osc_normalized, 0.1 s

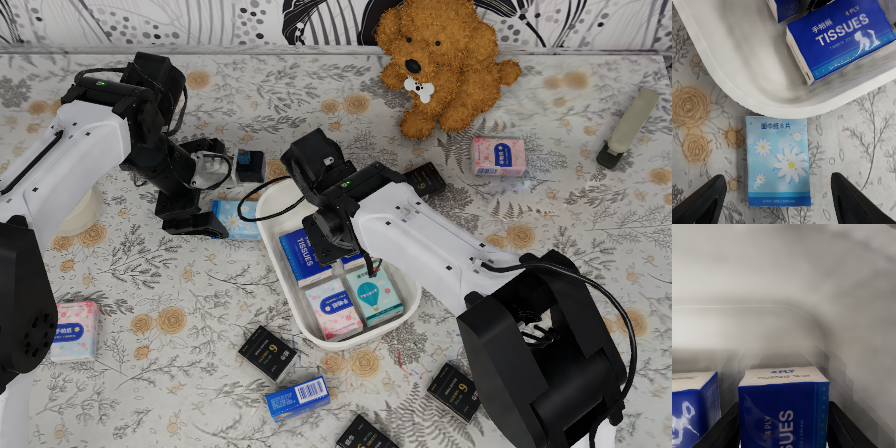R 423 -41 22, 34 -1 -94, 37 -92 14, 57. L 446 131 52, -2 -46 -89, -100 4 0, 74. Camera 52 -39 808, 44 2 -90, 2 -100 -1

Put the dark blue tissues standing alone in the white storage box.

[0.000, 0.000, 0.018, 0.000, 0.000, 0.000, -0.27, 0.000, 0.000, 0.000, 0.000, 0.000, 0.000, -0.61]
